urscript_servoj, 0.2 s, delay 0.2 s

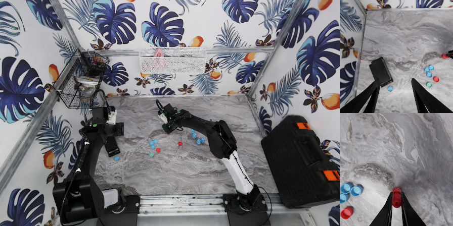R joints 42 136 112 -40 0 -1, 423 65 44, 32 28 -90, 66 -75 0, 16. L joints 8 73 60 -42 5 7, 331 337 190, 58 1 -81, 0 -100 0, 66. Camera -130 45 881, 63 0 -77, -1 -100 -2
servoj([0.7288, 2.3794, 1.9552, -0.6992, 0.0012, -0.0140]) # right
rq_move(210) # right
servoj([0.1345, 1.2676, 1.0398, -0.7270, 0.0858, 0.1166]) # left
rq_move(72) # left

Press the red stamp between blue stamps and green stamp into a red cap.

servoj([0.7307, 2.3871, 1.9173, -0.6403, -0.0044, -0.0082]) # right
rq_move(253) # right
rq_move(73) # left
